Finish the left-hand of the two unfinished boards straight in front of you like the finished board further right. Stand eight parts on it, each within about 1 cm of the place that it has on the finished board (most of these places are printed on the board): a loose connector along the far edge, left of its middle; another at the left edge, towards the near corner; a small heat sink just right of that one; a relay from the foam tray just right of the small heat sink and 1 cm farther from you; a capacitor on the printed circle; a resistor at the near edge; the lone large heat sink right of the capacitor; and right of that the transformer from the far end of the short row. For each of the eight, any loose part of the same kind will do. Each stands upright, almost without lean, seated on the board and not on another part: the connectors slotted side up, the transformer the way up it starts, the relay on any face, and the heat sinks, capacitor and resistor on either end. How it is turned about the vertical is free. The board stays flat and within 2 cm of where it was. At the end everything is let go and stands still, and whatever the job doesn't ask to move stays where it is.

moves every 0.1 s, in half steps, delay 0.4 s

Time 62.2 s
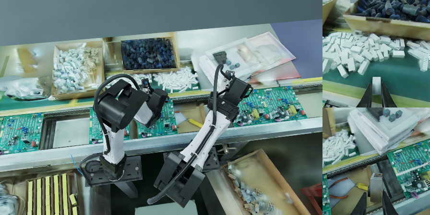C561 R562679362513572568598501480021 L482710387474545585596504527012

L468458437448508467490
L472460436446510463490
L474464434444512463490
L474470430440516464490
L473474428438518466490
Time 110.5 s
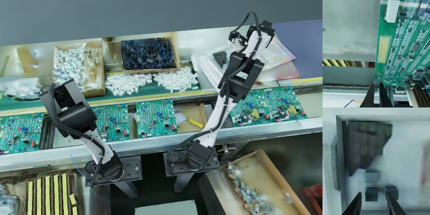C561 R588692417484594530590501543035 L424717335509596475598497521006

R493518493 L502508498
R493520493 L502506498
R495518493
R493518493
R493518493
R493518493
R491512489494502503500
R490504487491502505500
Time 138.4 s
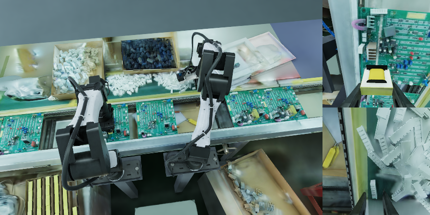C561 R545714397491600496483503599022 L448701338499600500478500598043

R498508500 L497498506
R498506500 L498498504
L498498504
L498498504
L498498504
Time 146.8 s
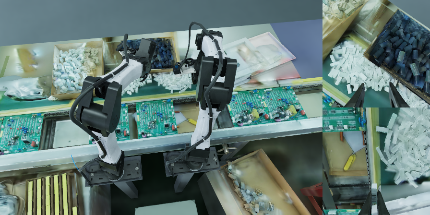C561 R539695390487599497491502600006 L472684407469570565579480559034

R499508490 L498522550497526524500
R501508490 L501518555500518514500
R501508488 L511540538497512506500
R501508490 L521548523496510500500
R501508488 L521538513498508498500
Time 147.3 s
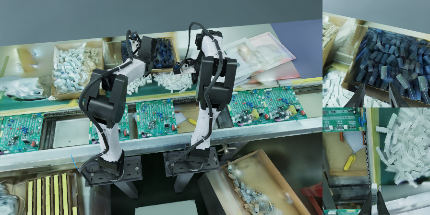C561 R539695390487599497491502600006 L475683421474558577594496534034

R501506490 L521528509498508498500
R501506490 L513518506498506498500
R501506490 L512516503496506500500
R501506490 L512514501496506500500
R501506490 L510512503
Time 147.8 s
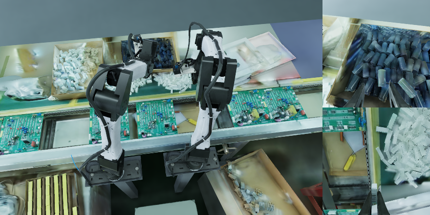C561 R539695390487599497491502600006 L476691425476558577595500530034

R501506490 L510512503
R501504494 L510512503
L510512503
L510512503
L510512503
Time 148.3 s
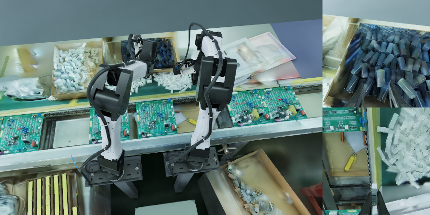C561 R539696389487599496492503600006 L476692425476559577595500530034

L510508503
L508502503
L506496503
L504496502
L504496502
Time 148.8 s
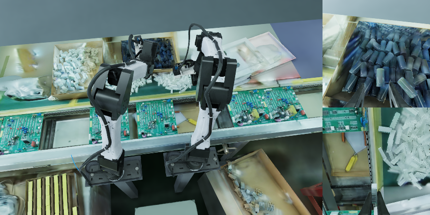C561 R539697389487599495493504600006 L477694425477560577596500529034

R500496500 L504496502
R500496500 L504496502
L504496502
L504496502
L502496502
L502496502
L502496502
L500496502
L500496502
L500496502
L500496502
L500496502
L500496502
L500496502
L500496502
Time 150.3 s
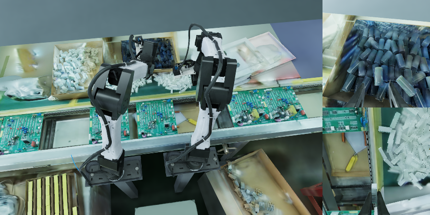C561 R539697389487599495493504600006 L478694425478560577596500527034

L499492508504498500500
L498490514506496501500
L498488518506496501500
L498486520508494501500
L496484520508492501500
L493492511506492503500
L493502505504494502500
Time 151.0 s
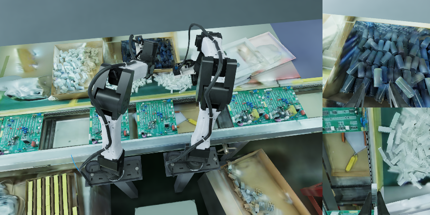C561 R539696389487599496493504600006 L478694426478559578596500527034

L492508501502494502500
L492516497
L491520495498494504500
L491526491496496503500
L489528489496496503500
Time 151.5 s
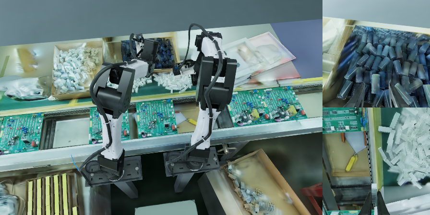C561 R539696389487599496493504600006 L478693429477557579596499528034

L490530487496496503500
L490534485494496503500
L492538485492496503500
L498536488492498501500
L500534488494500499500
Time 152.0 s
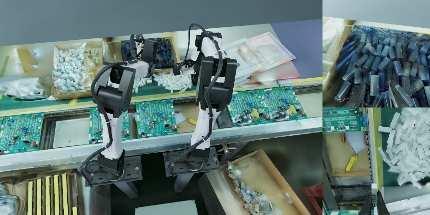C561 R539696389487599496493504600006 L478694429477556579596499529034

L500528488
L500524488
L500522488
L500522488
L498522488
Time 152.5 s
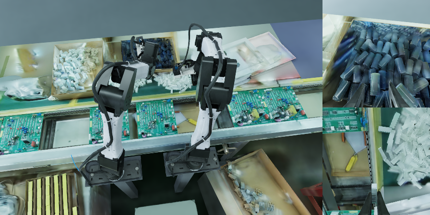C561 R539696389487599496493504600006 L478697429477558578596499528034

L498522488
L498522488
L498522488
L498522488
L499518492
L499512494
L499512494
L499512494
L499512494
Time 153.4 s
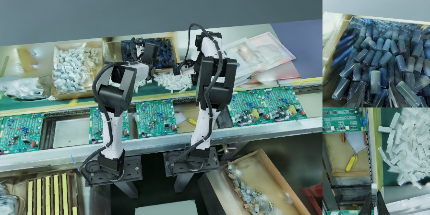C561 R539696389487599496493504600006 L478698428477558578596500528034

L499512494
L499512494
L499512494
L499510494
L500506496
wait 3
L500502500500500500474
L500502500500500500474
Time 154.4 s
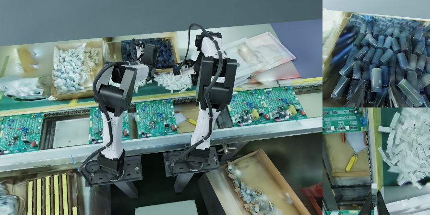C561 R539696389487599496493504600006 L478700427477559577596500528034

L500500500500500500489
L500502498500500500494
L500502498500500500494
L500500500500500500494
L501462506504500499490
L504424513510500497490
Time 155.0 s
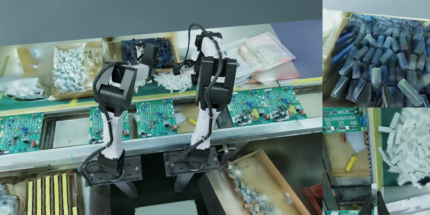C561 R539696389487599496493504600006 L478700427477559577596500528015

L504408513511500495490
L504392513513500496490
L499364512517500494490
L493342507519500494490
L473374470508486481490
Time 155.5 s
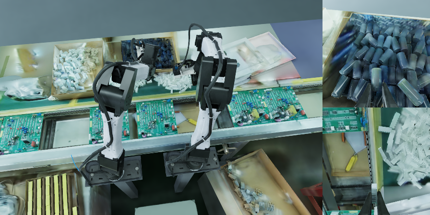C561 R539696389487599496493504600006 L478700427477560576596501528015

L453416438496470467490
R492490499504500500494 L443450408490456450490
R482480498508500499494 L435468395489446440490
R460482495506500499494 L432478385488442434490
R442492493 L438480383486442432490
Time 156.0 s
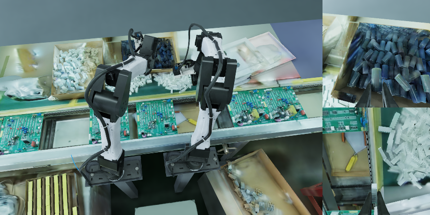C561 R539696389487599496493504600006 L476687420477566571595499531015

R417506486 L444484382486442432490
R400510479 L448488383486442432490
R376508474498506502494 L452492381484442432490
R364506473500508502494 L455492379482444431490
R354510478500510502494 L459494380482446431490
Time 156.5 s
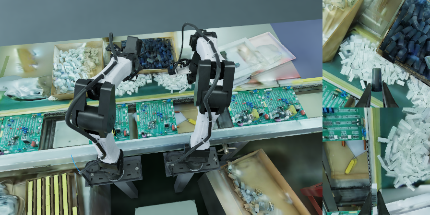C561 R532694388488599499490500600006 L463687397480584551576481562015

R349512485498514502494 L462494382482448433490
R349514483496514500494 L464492385484452436490
R347516485496516500494 L466492387486456436490
R349520479494516497494 L469494395486458438490
R354520476495516495494 L473498406487464442490
